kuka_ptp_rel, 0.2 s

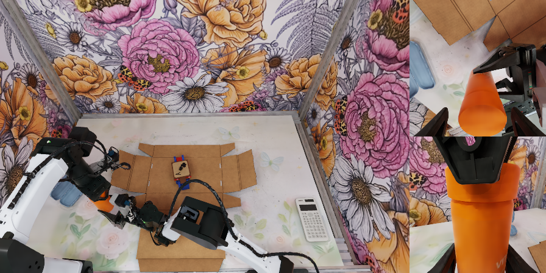R joints 67 145 76 77 -3 1, 231 272 108, 33 93 16, 94 -33 0, 53. L joints -6 81 80 -85 1 30, 240 274 194, 6 -2 -100, -59 -81 -2, 72. Camera -119 -69 897, 63 -1 -77, -2 -100 0

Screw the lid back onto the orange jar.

R: PTP_REL {A1 0.00, A2 0.14, A3 0.04, A4 0.15, A5 0.00, A6 0.00}
R: GRIP(12.0)
L: PTP_REL {A1 1.06, A2 -4.21, A3 0.47, A4 -0.04, A5 1.02, A6 0.64}
L: GRIP(72.2)
